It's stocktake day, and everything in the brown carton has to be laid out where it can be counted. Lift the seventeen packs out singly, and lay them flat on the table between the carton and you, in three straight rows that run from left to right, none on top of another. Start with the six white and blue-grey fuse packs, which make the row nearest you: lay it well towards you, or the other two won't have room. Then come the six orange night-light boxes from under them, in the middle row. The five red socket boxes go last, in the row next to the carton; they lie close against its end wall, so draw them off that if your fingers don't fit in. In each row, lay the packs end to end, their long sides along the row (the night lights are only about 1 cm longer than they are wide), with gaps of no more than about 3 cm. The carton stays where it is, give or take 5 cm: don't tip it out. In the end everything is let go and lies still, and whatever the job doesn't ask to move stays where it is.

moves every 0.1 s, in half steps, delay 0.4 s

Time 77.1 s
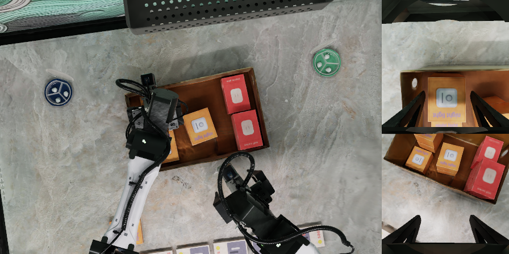C588 R525791228469585542581500559090 L472804274491590543598501518083

L502500494
L502500494
L500500494
L499500496498500499466
L499500496500500500466
L501500498501500498482
L501500498501500498487
L501500498501500498488
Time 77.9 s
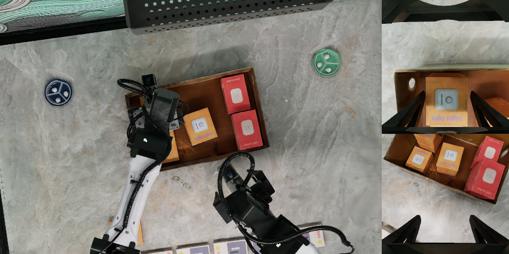C588 R525791228469585542581500559090 L472806274491590542598501518076

L501500498501500498488
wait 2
L500474500505500497490
L500450500509500496490
L501422498516500496490
L502394499520502495490
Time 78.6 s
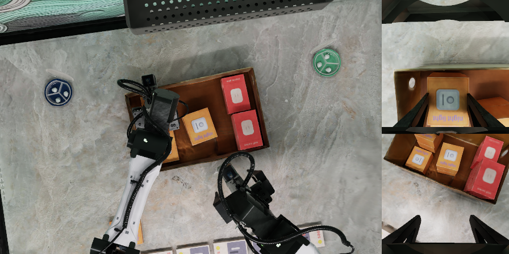C588 R525791228469585542581500559090 L472806274491590542598501518062

L501380502524504494490
L505376491527518493490
L505386472526532495490
L504414478519530497490
L507428473519538499490
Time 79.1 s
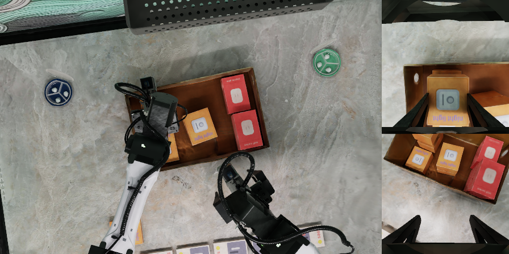C588 R525791228469585542581500559090 L472800272493589545598499518062

L509440465516546500490
L509460438509552505490
L507456436511556505490
L507460438511558507490
L507468438510560509490
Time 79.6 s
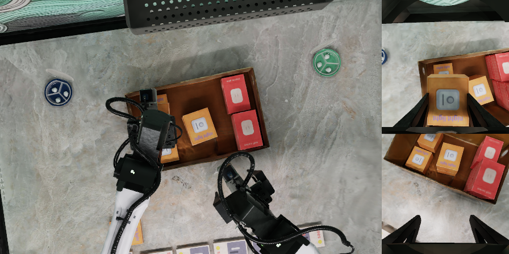C588 R525791228469585542581500559090 L473786265503585552600494502062

R494492513 L507478436508560510490
R491486526500504500500 L506486431508560510490
R480490544500508500500 L505492427506560510490
R475508553497512497500 L506492425506560510490
R475526555495514496500 L508494425508560510490
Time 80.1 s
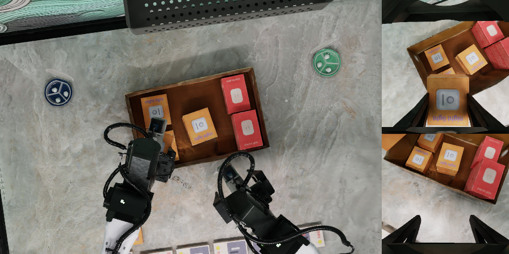C588 R525791228469585543581500559090 L475785249517587546595498470062

R475530553495516496500 L508498424508560508490
R477526556497518497500 L511500420509560506490
R475520560500520500500 L511502420509562505490
R477522562501520498500 L513504421510562503490
R479524563501522498500 L515506421510562501490
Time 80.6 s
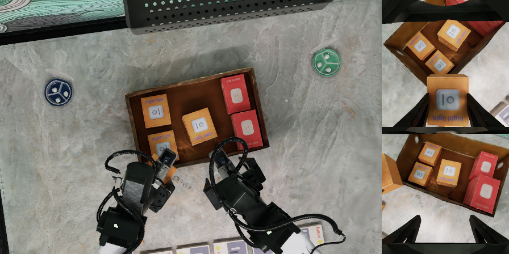C588 R519788237469584545583502555090 L475787233525589538580503440062

R476528564501522498500 L518508420511564499490
R479530563499522496500 L520510420511564497490
R481536561497522495500 L521518423510564494490
R487540556496520493500 L521522429510562494490
R498538539496516491500 L519514451508550494490
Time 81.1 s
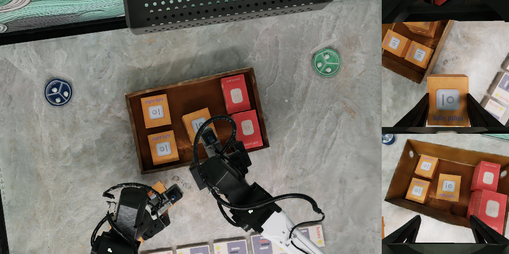C588 R511790248470583548588504547090 L476792217533590530556506418062

R504540530495514488500 L520514472508540494490
R508538525495512488500 L518514486508532492490
R505536526496512491500 L518520488508526492490
R509538521494510490500 L517518492508522494490
R512536516495510488500 L515510500508518494490
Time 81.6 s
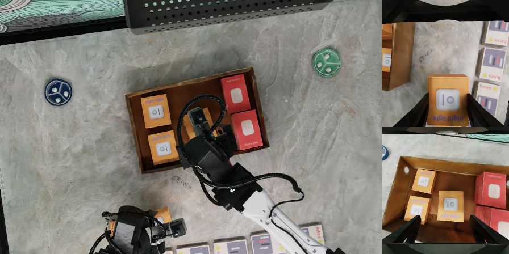C588 R505793258473582550592506539090 L477798202541589519528507404062

R513536514497508489500 L515504506506514491490
R513536512497506489500 L515506506506510493490
R515538512497504489500 L513510506504508493490
R513538514497504489500 L511512505502508494490
R513536514495504488500 L513512506502508494490
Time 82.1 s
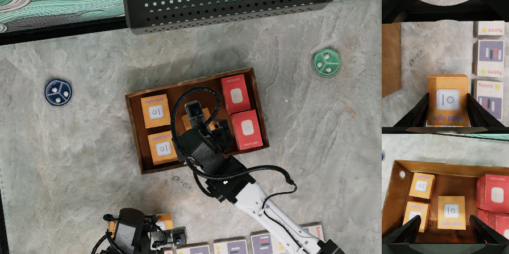C588 R503794261476583550593506535090 L478803199543589516518509402062

R513532512496504491500 L512506508502508494490
R514530508496504491500 L511500505502506492490
R515530504496504491500 L511494505502506492490
R514530502496504491500 L512494503502506492490
R514530502496502491500 L512492503502506494490
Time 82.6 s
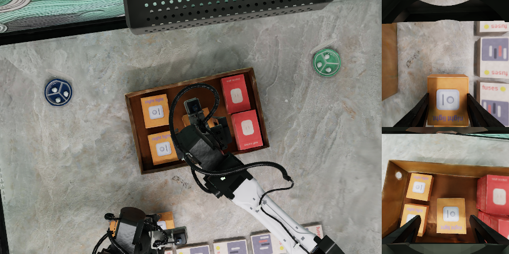C588 R503796263477584550594505535090 L478806199543589516516510402062

R514530504496502491500 L510494503502506494490
R514526504498502491500 L507494504501504496490
R512518503498502493500 L507494504
R506506502 L505494504
L503494505
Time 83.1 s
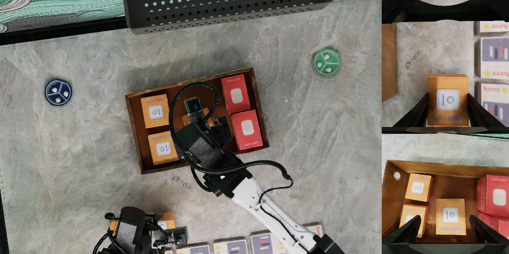C588 R503797263478584549594504534090 L479807200545588516515510402063

L502494507
L502494507
L500496506
hold
hold
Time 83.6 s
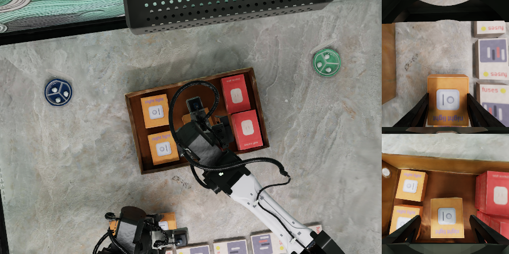C588 R505800264482586548594502533090 L480807199546588515514510401063

hold
R502516501499498498500 L497514495493500502490
R504532501495496495500 L496528491487500503490
R506540500493496494500 L496536484482500505490
R504542499493496494500 L495536480479500507490
R502524499497496497500 L496526484484500504490
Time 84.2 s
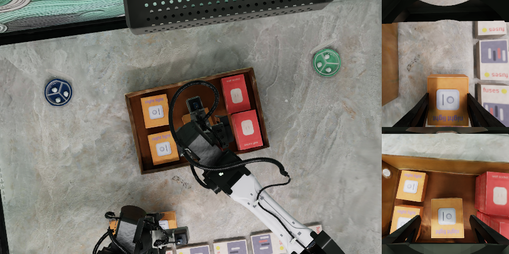C588 R505800264482585549594502533090 L480806200546587515514510401063

R499512498 L495520488489500503490
R497504497 L497512489493500502490
R497504497 L498506491
R497504497 L498504493496500501521
R499504498 L498504493496500501521
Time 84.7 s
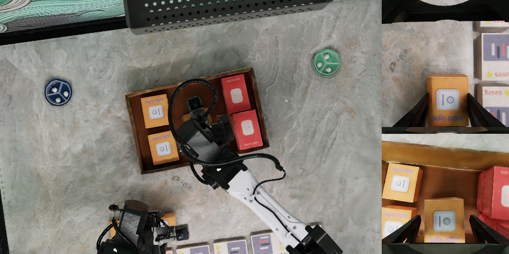C588 R506805264485587546594499534090 L479813198544590506513501401063

R499504498 L498504493496500501516
R499504498 L496504491
R499504496 L496504491
R499504496 L496504491
L498504491
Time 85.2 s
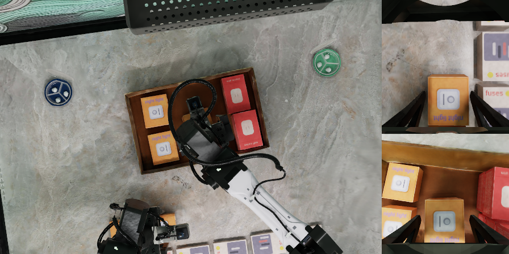C588 R506805264484587546594499535090 L479813198544590505513500401083

L498504493
L499504496
R500496500500500500460 L502484494502500501500
R500496500500500500460 L508464494504500499500
R500496500500500500479 L509434496504494499500
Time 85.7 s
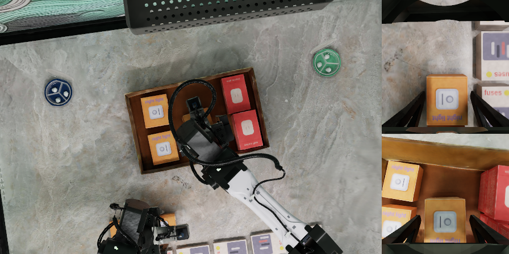C588 R505806264484588546594499535090 L479813198543590504513499401083

R500496500500500500489 L514410502506488500500
R500474500503500503489 L506414514503474503500
R498452499507500506489 L495430517498464506500
R498422499511500511490 L483456524493458511500
R501392498514500516490 L479468530493456511500
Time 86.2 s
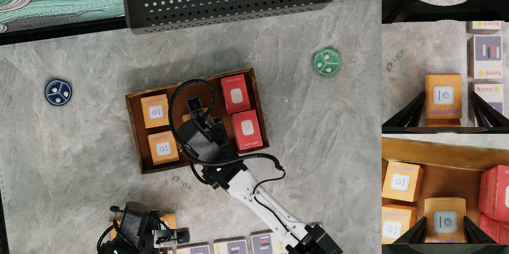C588 R505806264484588546594499535062 L480808197544590505513499401083

R499380498518500517490 L479476532497462510500
R503372490519496520490 L477482537497460510500
R511380482518492517490 L478484544497460510500
R512400480515488514490 L479486546499462510500
R516414471513476514490 L477484554500458508500
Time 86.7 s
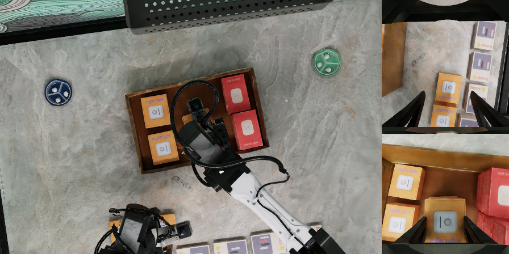C588 R506801263481586547594501535062 L481796201542590512530498405083

R524428459511466511490 L475484562500454508500
R534448445509456506490 L475484570500450508500
R531456440507450504490 L476486574500448506500
R525468438506446502490 L478488573500446506500
R524482436504444499490 L480490575501444504500
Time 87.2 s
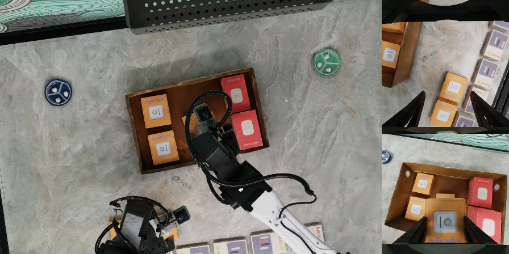C588 R509786258472582550591505542062 L479794207537592516547496412083

R526492435505442497490 L483490578503444505500
R529496433505442495490 L484490581503444503500
R529498433505442495490 L486490583505444504500
R529500431507442498490 L488490584506444502500
R532506428505442497490 L490490584506442502500
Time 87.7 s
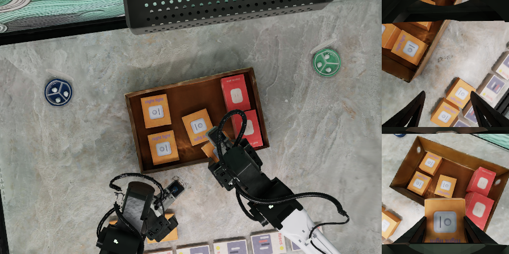C588 R519785246462584539575503566062 L477793217530593520569493428083

R535510426505442497490 L492490583506442502500
R532510428505442497490 L496492582508444502500
R533512426504442499490 L499492581507444504500
R535516426504442501490 L499496579505444504500
R535520425503442503490 L504496578505444505500
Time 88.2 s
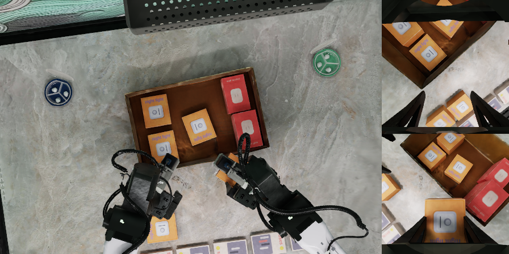C588 R527790234457587525550500586062 L477793228524594525587491451083

R535524426503442505490 L504502569500446506500
R535524426502440507490 L504508563498446508500
R533530430502442507490 L498518553495446509500
R529530438502446509490 L493524542493450511500
R518520451502458509490 L489522526495460511500
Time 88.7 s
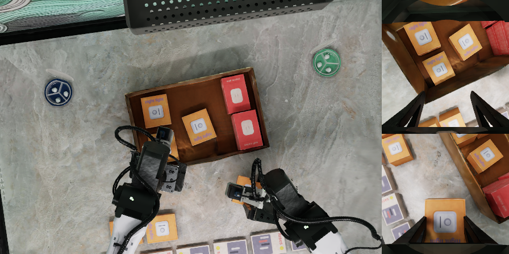C588 R535796221455588512520498598062 L479793241517594530597490478083

R512518464502470509490 L486522515495466511500
R507514473501480511490 L483522508495472511500
R508516477499488510490 L485520510497476512500
R505512483500490508490 L485520510499480512500
R499504487502492509490 L487516509499484510500
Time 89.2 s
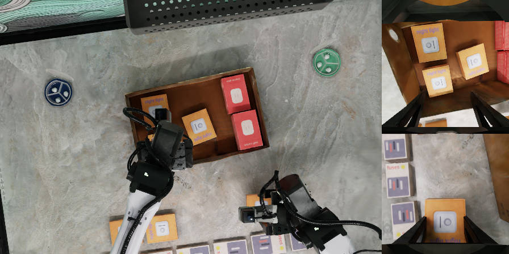C588 R542805211454589499492497600062 L481798249508596527599490504083

R497502489501494511490 L487512509501486511500
R497502489499496510490 L489510511503490511500
R499504489498496508490 L487510511503492511500
R496502491498496508490 L487512509503492511500
R497504489498498508490 L487512509501492511500
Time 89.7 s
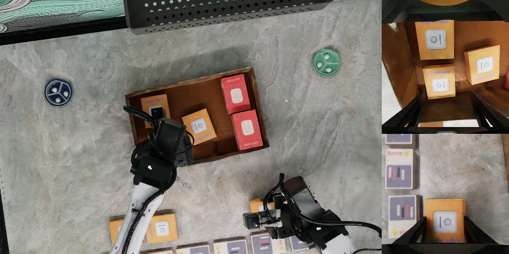C588 R545810209454589496486497599062 L480802248504598521599493514083

R497502489496498507490 L487508509504494509500
R495498488496498507490 L489506511504494509500
R494492492496498507490 L489502511506494510500
R492492490496498507490 L489500511506494510500
R492494490496498507490 L489500511506494510500
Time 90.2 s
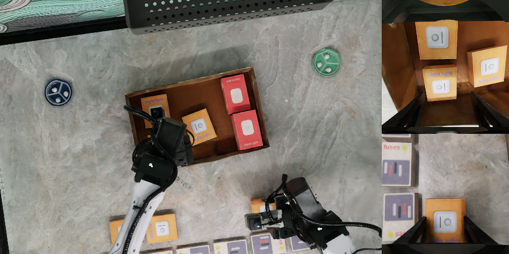C588 R547812208453588497485496599062 L480804248503598520599494516083

R492494490496498507490 L489500511506494510500
R494494490496498505490 L491500510504496507500
R496494493 L494500509503496505500
R499496496 L498498506
R501498496
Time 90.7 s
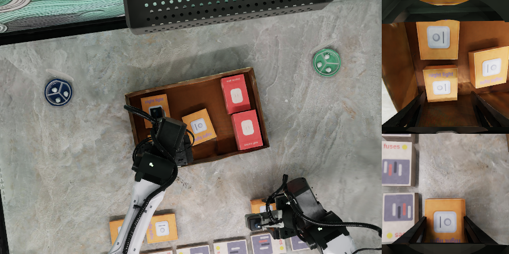C588 R546812208452588497485496599062 L479805248502598520598495517083

hold
hold
hold
hold
hold
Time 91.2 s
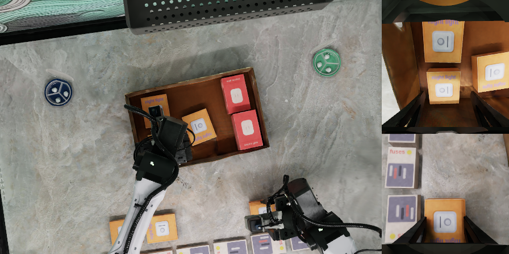C588 R545812207450586496484496599062 L478805249498598521598498519083

hold
hold
hold
R503508497495500496490 L497518497496500501500
R506518491488500492490 L495538495491498502500
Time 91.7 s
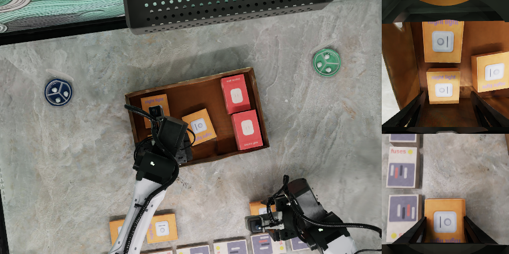C588 R546812207450587495484497599062 L478805249498598521598498519083

R506522491488500492490 L494546492489498503500
R504524493489500493490 L494544492489498503500
R500514500495500496490 L495526496493498502500
R499508502 L496510499
R498508501496500499515
R498508501496500499515 L496498499
R498508501496500499510 L496500499
R499506504 L497500497
